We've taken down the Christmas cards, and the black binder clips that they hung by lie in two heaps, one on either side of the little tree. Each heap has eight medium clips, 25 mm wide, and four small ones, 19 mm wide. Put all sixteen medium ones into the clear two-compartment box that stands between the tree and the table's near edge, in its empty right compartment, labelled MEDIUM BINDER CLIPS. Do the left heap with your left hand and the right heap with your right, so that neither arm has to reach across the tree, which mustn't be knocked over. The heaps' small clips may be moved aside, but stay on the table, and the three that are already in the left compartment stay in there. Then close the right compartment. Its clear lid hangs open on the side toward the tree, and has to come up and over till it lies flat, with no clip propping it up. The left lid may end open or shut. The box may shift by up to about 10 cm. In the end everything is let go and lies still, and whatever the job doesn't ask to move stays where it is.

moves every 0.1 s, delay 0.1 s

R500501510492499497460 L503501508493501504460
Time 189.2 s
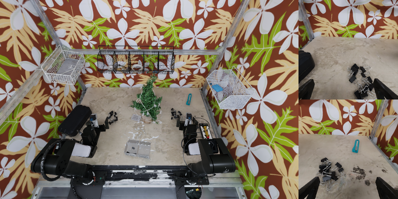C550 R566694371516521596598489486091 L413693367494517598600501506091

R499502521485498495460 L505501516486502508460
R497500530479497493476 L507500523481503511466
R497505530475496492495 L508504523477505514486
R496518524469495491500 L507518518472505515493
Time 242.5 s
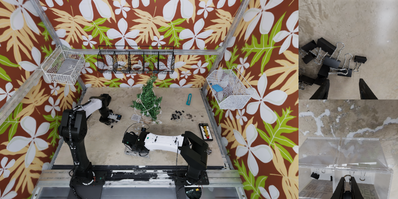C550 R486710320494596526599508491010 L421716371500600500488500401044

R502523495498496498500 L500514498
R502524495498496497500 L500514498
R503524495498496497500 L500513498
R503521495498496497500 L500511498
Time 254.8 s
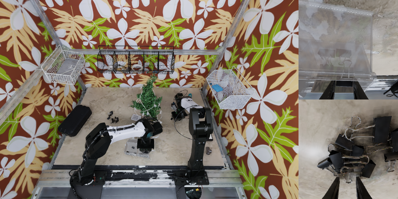C550 R555721377501600499594500534026 L495712312499597475600500498025

R500504498 L495513497
R500503498 L495510497
R500503499 L495507497
R500503499 L495506498
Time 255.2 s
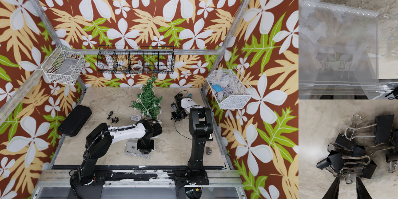C550 R555721377501600499594500534026 L495714312499597474600500498025

R500503499 L496505498
R500503499 L496505498
R500503498 L495505498
R500503498 L496504498
R500503498 L497503499
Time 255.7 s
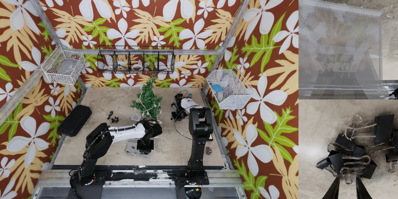C550 R555721377501600499594500534026 L495715312499597474600500498025

R500503498 L497502499
R500503498 L497502499
R500502498 L497502499
R500503497 L497501499
R500503498 L497501499
R500503498 L497501499
R500502497 L497501499
R500502497 L497501499
R500503497 L498500498
R500503498 L498500498
R500503498 L498500499
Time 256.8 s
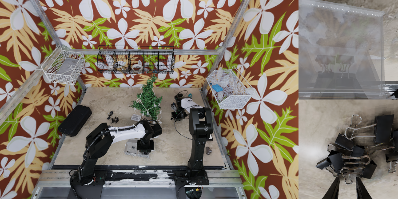C550 R555721377501600499594500534026 L495715312499597474600500498025

R500503498499499500480 L498500499499501501514
R500503497499499500480 L498499499
R498502497499499501491
R498502497 L504497502501501499491
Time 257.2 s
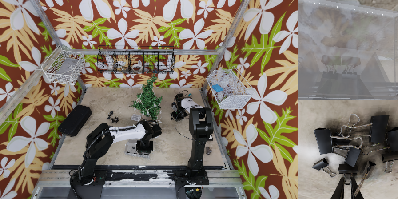C550 R556721377502600500594498533010 L493716311496596473600503498037

R497502496 L505497503501501498490
R497502496 L506497503501501498494
R497503496499499501504 L506497503
R497502496 L506497503
